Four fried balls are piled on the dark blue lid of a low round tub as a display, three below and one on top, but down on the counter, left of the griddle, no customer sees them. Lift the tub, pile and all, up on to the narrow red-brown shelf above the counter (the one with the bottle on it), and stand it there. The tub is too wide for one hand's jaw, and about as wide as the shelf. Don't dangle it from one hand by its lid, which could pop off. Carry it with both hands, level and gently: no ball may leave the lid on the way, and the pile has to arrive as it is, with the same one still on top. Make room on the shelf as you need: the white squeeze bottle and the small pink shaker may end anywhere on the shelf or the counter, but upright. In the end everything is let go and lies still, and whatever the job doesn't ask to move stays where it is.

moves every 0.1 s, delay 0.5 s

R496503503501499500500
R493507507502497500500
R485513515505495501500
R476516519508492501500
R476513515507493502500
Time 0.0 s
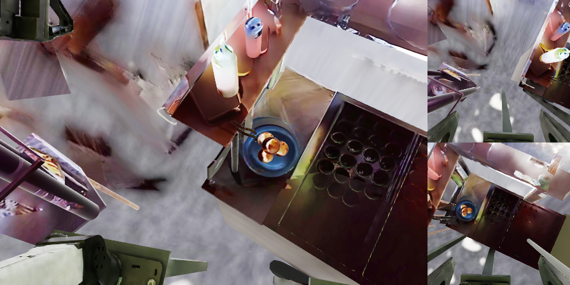C567 R577564294507588547599500484092 L441565317507588546599500484092

R474514515507493503493
R472515519508492503493
R468519521508491504500
R475513513506493504500
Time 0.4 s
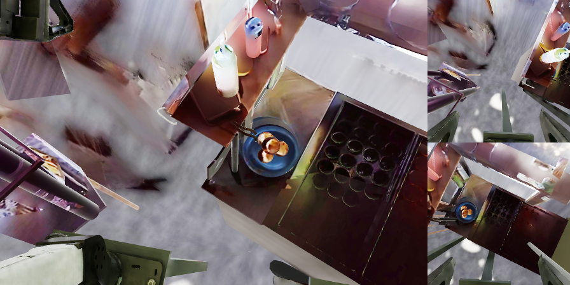C567 R575568298506587549599500488092 L441565317507588546599500484092

R476513513506493504500
R473513518508492503500
R468517521509490504500
R475513513505492504500
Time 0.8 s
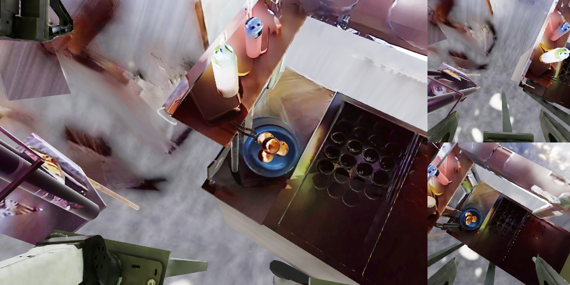C567 R567576306500583556600501498085 L441565317507588546599500484092

R475514513505492504493
R473515519507491503493
R468522521507490504500
R475519514503492503500
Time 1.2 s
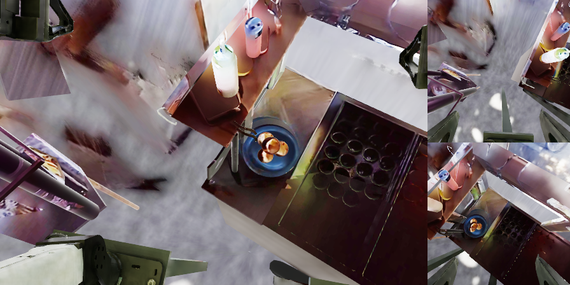C567 R561581312495579562600502505085 L441565317507588546599500484092

R475521514503492503500
R473520519505491503500
R468525521505489504500
R475521513502492503500
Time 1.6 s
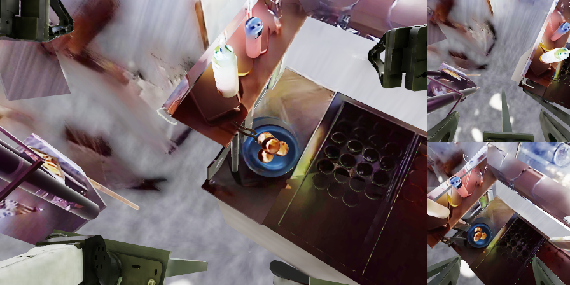C567 R554586319489573568599503514079 L441565317507588546599500484092

R475521513503491503492
R473519518506490503492
R468526520505488503500
R474523511501490502500
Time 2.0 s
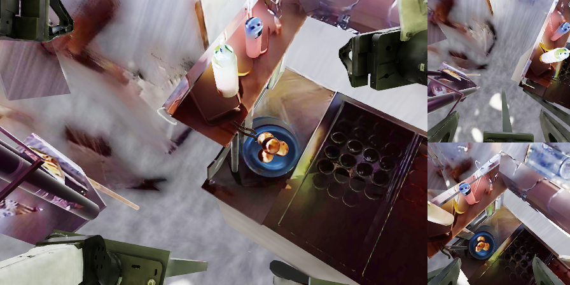C567 R546594326481567572597503523079 L441565317507588546599500484092

R474522512503490502500
R472519518506489502500
R467526520506488502500
R474524510502490501500
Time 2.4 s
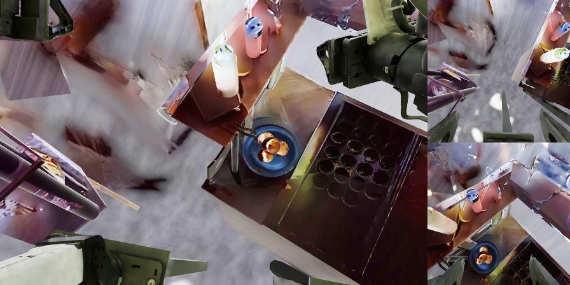C567 R540599332475561575596503529071 L441565317507588546599500484092

R475523511502490501493
R473520517505490501493
R470524520505490501500
R474518515503491500500
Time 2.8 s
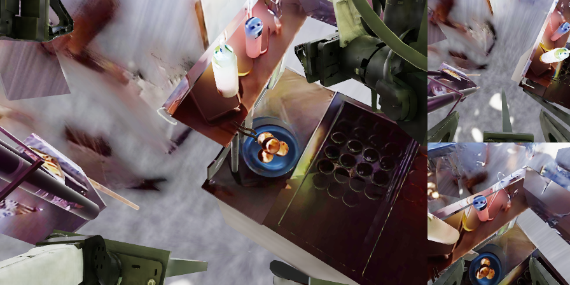C567 R533605339467556576593503537071 L441565317507588546599500484092

R478510516503493500500
R481501520506494501500
R481500520506495501500
R483502516504495501500
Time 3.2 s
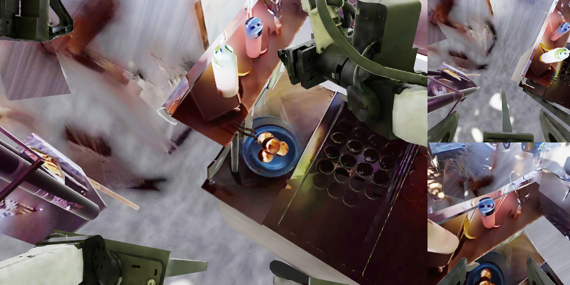C567 R526614344461552576590502544064 L441565317507588546599500484092

R484500514504495501500
R486497514504496501500
R487495511504496500500
R487494510504496500500
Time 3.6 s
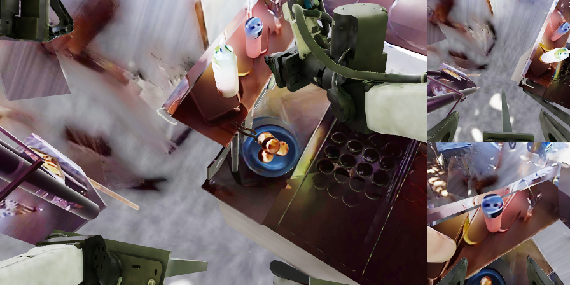C567 R522621348458552574588502548064 L441565317507588546599500484092

R488494511504497500500
R488496512504497501500
R488497513503497501500
R490496510503498500500
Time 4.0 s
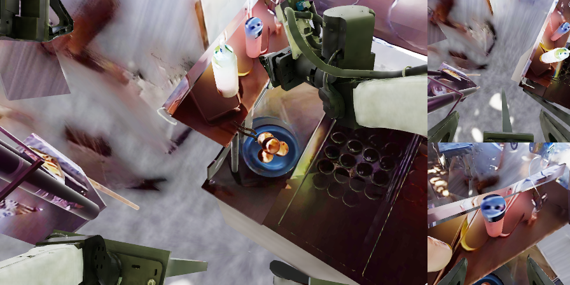C567 R519624351457551574587502550064 L441565317507588546599500484092

R490494508503498500500
R491493507503498501500
R492493507503498501500
R493493507503498501500
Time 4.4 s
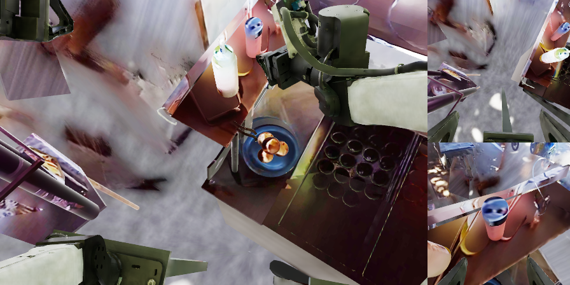C567 R518625352456551574586502550064 L441565317507588546599500484092

R493493507503498500500
R494494505
R495496503
R498499501
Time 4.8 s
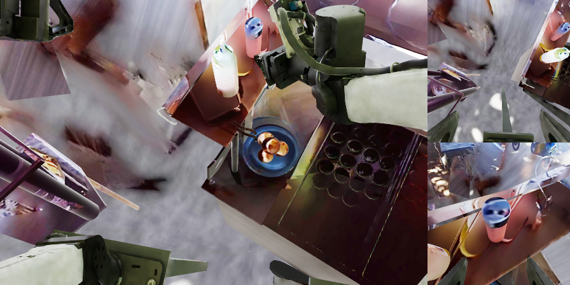C567 R517626353455551574586502551064 L441565317507588546599500484092

R499500500
hold
hold
hold
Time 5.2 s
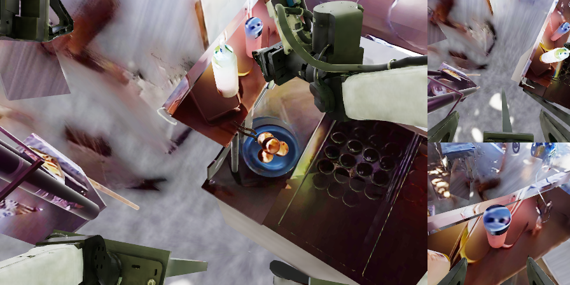C567 R516624355455549574586501552064 L441565317507588546599500484092

R497502504
R495504508
R491509514
R490511517
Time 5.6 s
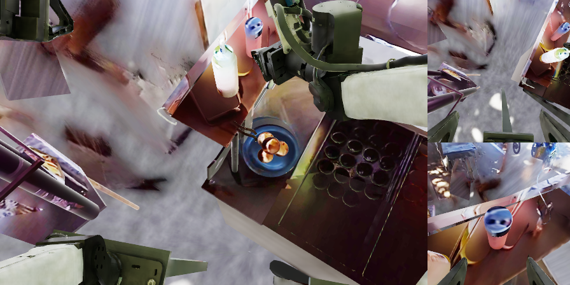C567 R516624355454549574585501552064 L441565317507588546599500484092

R493509513
R495508512
R496506512
R497506512
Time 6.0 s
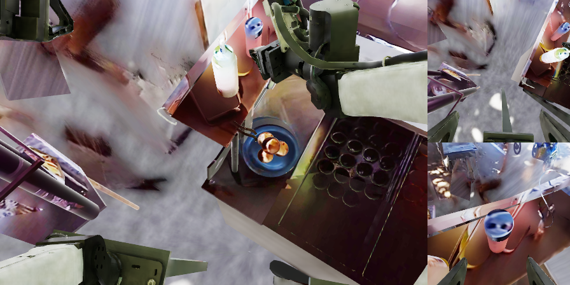C567 R514625357454549574585500553064 L441565317507588546599500484092

R498507509
R499505508499503500500
R500505508499503500500
R500505508499503500500
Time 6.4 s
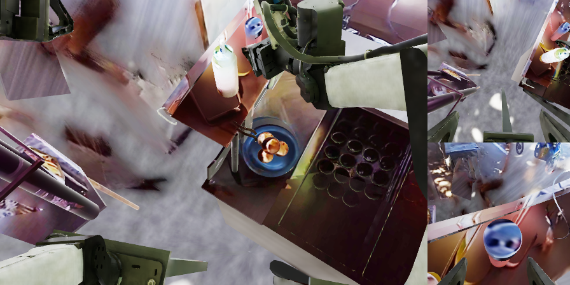C567 R511628361452549573584500555064 L441565317507588546599500484092

R500507507499503500500
R500507505499503500500
R501505503499503500495
R503502503499504501495
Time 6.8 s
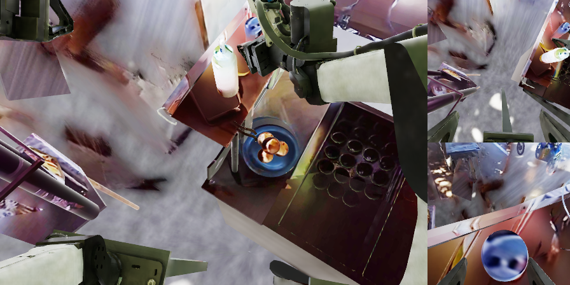C567 R509630364452548573583500555064 L441565317507588546599500484092

R504500503499504501492
R504501503499504501492
R503501502499503500492
R502502501499502500492
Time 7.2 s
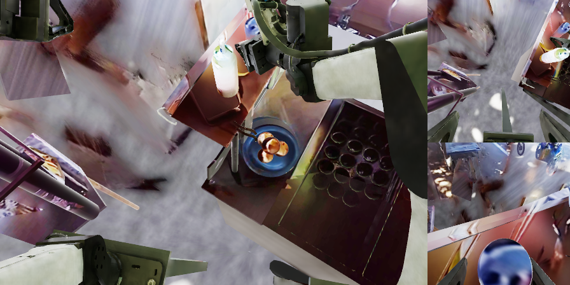C567 R507631365451548573583500555063 L441565317507588546599500484092

R501501500499501500492
R500501499499500500492
R500501499499500500492
R500501499500500500492
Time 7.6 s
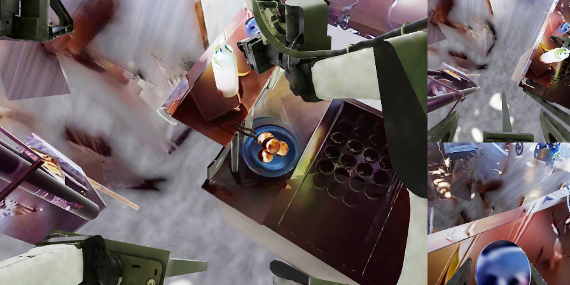C567 R508631366453548574584500554052 L441565317507588546599500484092

R500501499500500500492
R500501499500499500492
R500501499500500500492
R500501499500500500495
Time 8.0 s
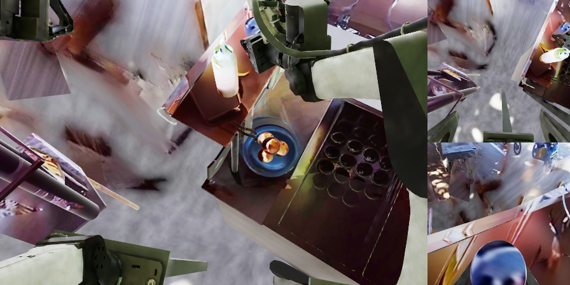C567 R508631366454548574585501552038 L441565317507588546599500484092

R500501499500500500495
R500501499500499500506
hold
hold
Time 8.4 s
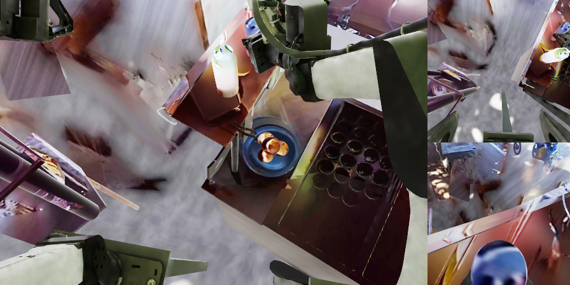C567 R508631366454548574585501552032 L441565317507588546599500484092

hold
R501499499
R501497499
R501491500
R502485500
R508481503500501500500
R514478506
R524478512
R532478516503502500500
R531478516504502500500
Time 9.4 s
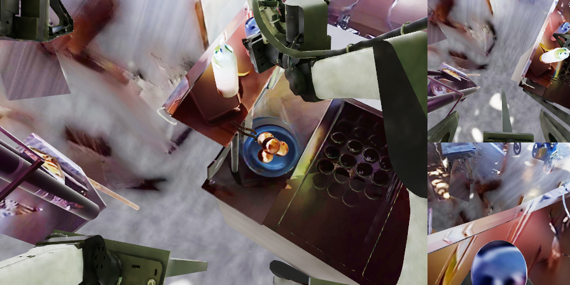C567 R508631366454549574585501552032 L441565317507588546599500484092

R525481516505501500500
R518484514504499501500
R517488513503499501500
R515492510
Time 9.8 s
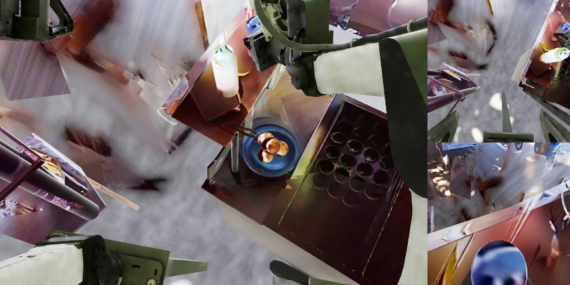C567 R512631367455552573586503551032 L441565317507588546599500484092

R513498508
R509500507
R509500507
R509499507
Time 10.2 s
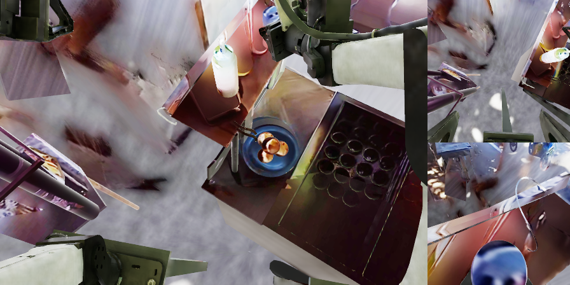C567 R518628371456550575587501550032 L441565317507588546599500484092

R509498508
R508499507503500500500
R507499506
R507500504
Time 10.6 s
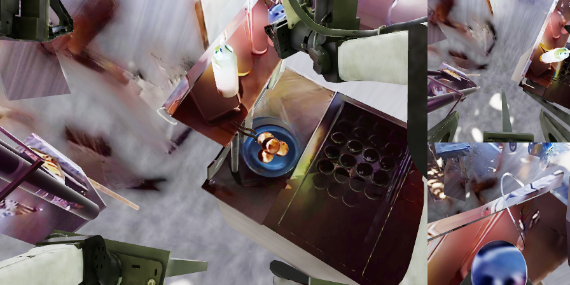C567 R521630372456551575587502549032 L441565317507588546599500484092

R507501504
R507501503
R507500503
R507500503501500499516
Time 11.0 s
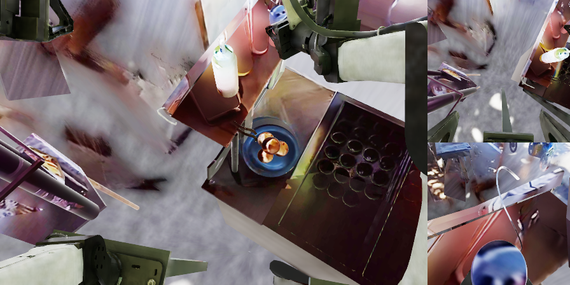C567 R521631373456550575587502550032 L441565317507588546599500484092

R507500503501500499516
R507500503501500500509
R506497503
R503496503
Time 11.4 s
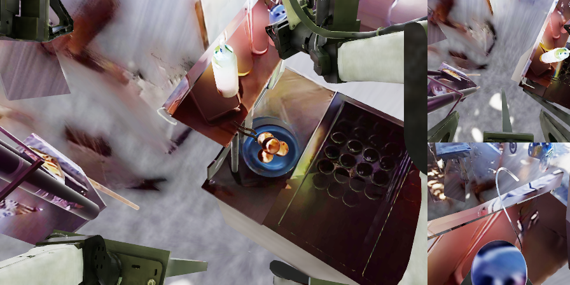C567 R521631374456549575587502550032 L441565317507588546599500484092

R500496502
R499497501
R500498501
hold
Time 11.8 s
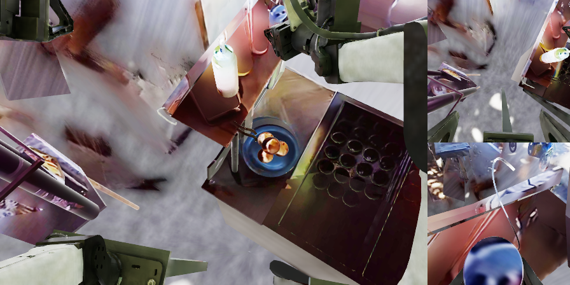C567 R523632374457550575587501549047 L441565317507588546599500484092

hold
hold
hold
R502498496
